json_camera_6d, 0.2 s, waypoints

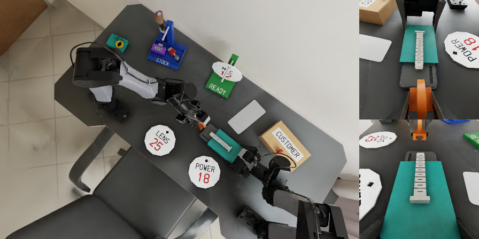R 229 143 924, -68 -48 55, 64 -75 15, 82. L 84 18 909, 64 63 45, -62 76 -18, 29. Camera 952, 0 -19 -98
{"right": {"position": [0.229, 0.143, 0.924], "rotation": [-0.343, -0.456, -0.821, 0.644, -0.750, 0.148], "gripper": 0.082}, "left": {"position": [0.084, 0.018, 0.909], "rotation": [0.456, 0.163, -0.875, -0.623, 0.760, -0.184], "gripper": 0.029}}

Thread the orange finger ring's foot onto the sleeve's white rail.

{"right": {"position": [0.229, 0.143, 0.924], "rotation": [-0.342, -0.456, -0.822, 0.643, -0.751, 0.149], "gripper": 0.065}, "left": {"position": [0.108, 0.032, 0.902], "rotation": [0.368, 0.174, -0.913, -0.658, 0.742, -0.124], "gripper": 0.013}}
